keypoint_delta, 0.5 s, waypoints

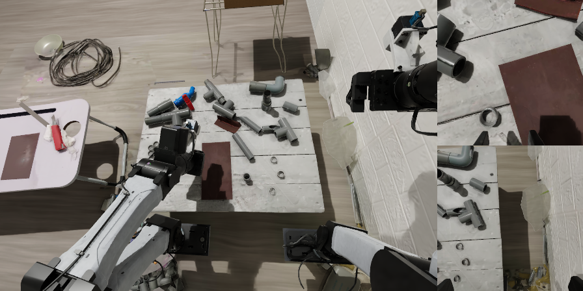R 267 395 260, 1 89 45, 100 1 -5, 95. L -144 637 246, 14 86 48, 96 -1 -27, 34. Camera 700, -10 91 40, 99 11 0

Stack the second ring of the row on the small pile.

R500500500 L484517495494504500483504493
